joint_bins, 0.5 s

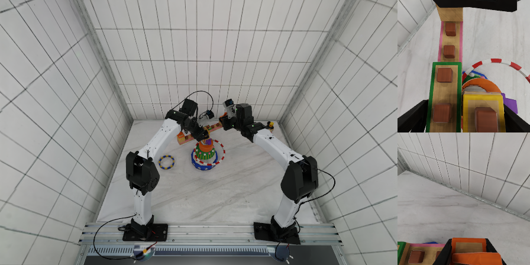R joints 29 105 93 -16 -6 -1, 503 -73 272, 77 43 -47, 48 -88 -3, 31. L joints -26 113 114 -57 21 30, 423 33 248, 33 -55 -77, -88 -47 -4, 69. Camera -129 61 893, 65 0 -76, 0 -100 0

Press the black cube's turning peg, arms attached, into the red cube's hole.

128 128 128 128 128 128 0 129 133 152 108 128 130 221
